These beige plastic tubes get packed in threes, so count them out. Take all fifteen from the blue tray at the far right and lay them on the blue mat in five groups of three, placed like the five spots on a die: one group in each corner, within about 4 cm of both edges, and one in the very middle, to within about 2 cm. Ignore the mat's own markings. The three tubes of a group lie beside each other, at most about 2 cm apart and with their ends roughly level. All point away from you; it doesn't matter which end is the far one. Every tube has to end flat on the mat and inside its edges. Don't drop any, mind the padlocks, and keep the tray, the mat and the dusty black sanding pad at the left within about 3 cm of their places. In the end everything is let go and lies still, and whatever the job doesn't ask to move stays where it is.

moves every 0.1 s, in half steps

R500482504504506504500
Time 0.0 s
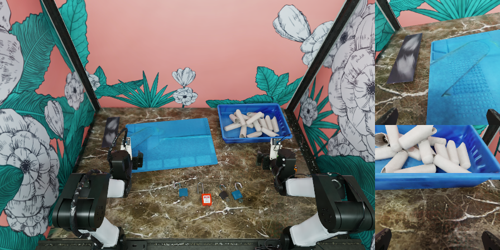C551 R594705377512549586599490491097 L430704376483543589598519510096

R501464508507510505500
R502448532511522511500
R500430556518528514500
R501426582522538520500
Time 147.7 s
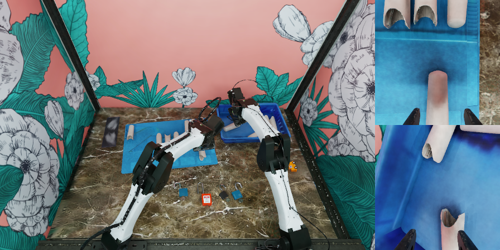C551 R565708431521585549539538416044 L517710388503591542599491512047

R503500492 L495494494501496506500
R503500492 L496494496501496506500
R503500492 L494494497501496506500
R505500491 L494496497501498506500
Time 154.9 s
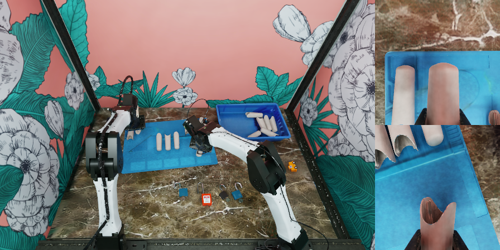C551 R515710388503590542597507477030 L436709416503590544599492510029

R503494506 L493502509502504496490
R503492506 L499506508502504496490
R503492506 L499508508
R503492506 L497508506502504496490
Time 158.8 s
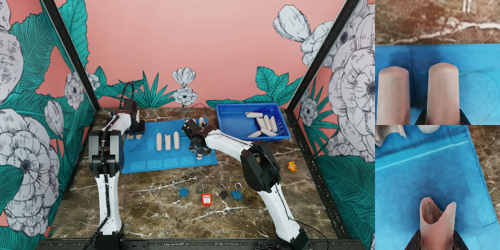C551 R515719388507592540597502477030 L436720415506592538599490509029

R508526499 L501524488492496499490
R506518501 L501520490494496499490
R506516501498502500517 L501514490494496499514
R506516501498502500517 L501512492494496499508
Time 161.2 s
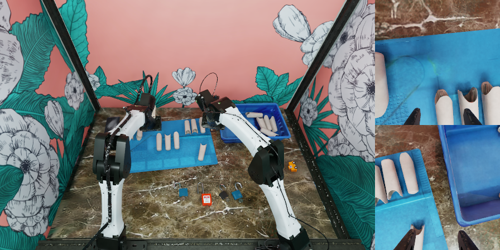C551 R530688404515587547598493482045 L460704410514590542599486498048

R575496536497486476500 L579470465506506495500
R560498529498490480500 L561472471506504497500
R566502535500490480500 L567470472508504497500
R569504536500488480500 L567470472508504497500
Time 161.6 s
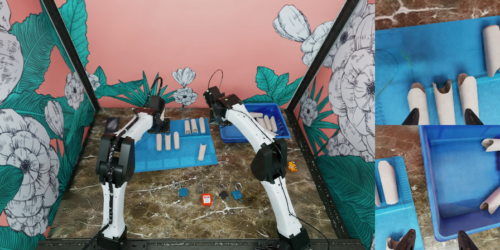C551 R540688409521586547598484486045 L471704406517589541598484494049

R577506541501486478500 L577472467507506495500
R558504532502488482500 L561470473508504497500
R562504533502490482500 L563470473508504497500
R563498539504488481500 L563472473510504497500
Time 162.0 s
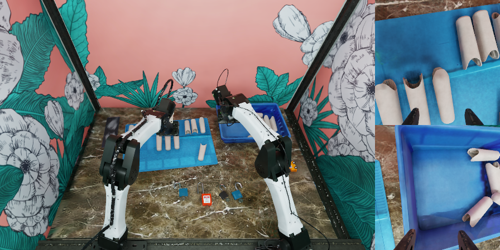C551 R551690414526584547597476491045 L482703402521589541598482489049

R573502544506486479500 L575474467509504495500
R556506534504488483500 L559474471508504497500
R562506535504490481500 L561472473508504497500
R563494541506488483500 L562472475510502497500
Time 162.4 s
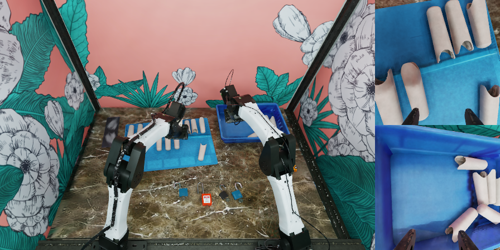C551 R561692419531582548594468495045 L493704398525588540597480484049

R574498548508488479500 L573474471510504497500
R554504536504490483500 L558474477508502497500
R562510535504490481500 L559480473508504497500
R563514539504490481500 L558484477508502497500
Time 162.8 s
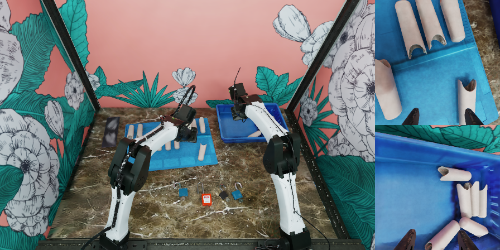C551 R571693424535578551592460498045 L504703394528587540596479480049

R573522544502488480500 L566486476508502497500
R556516536502490484500 L552488480506502497500
R562520535502490482500 L544504481
R562522535500490482500 L535516488502500502500
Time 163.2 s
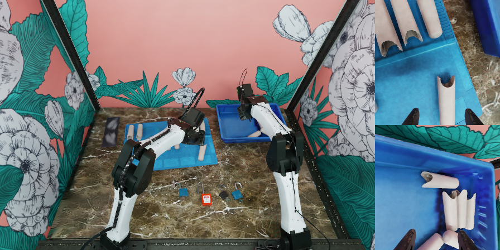C551 R581695429539576553588453502045 L512702390531586541594477476049

R565526539500490482500 L531526488
R548522531500492486500 L521530490498498504500
R541520525501492488500 L517526490498498504500
R531512521501492490500 L509522493498498504500
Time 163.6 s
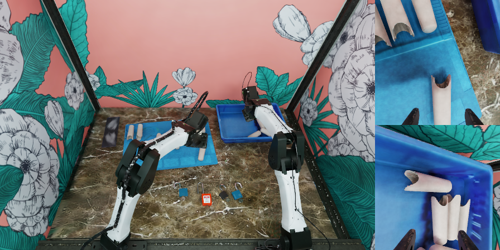C551 R589701433542574552585448506045 L515706389530587539594478476049

R526514519501494492500 L506518495
R522522514499496492500 L506518495500498504500
R521526510497496494500 L507516495
R519520508 L507512495
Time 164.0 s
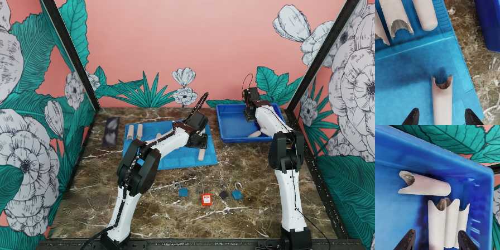C551 R592704434543574552583445509045 L515708389530587538595478476049

R517516506 L506512495
R514518502500500498500 L504510496
R512522501 L504508496
R510520501498500498500 L502508496
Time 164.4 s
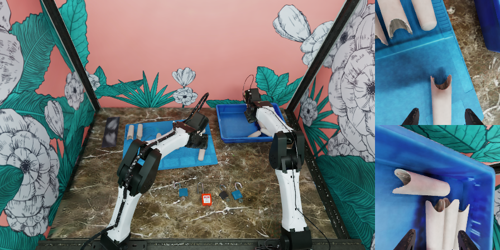C551 R593705434543574552583445509045 L516708389530587538595478476049

R510518501 L501508494
R508514501 L502508496
R508510501 L501508494
R506506503 L501508494
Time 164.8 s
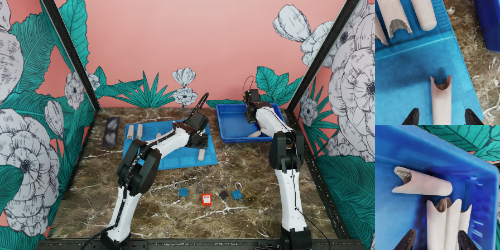C551 R594707434544574551583445510045 L516708389530587538595477476049

R506504503 L501508494
R506504503 L501508494
R506502503 L501508494
R506500503 L501508494
R506500503 L499510494
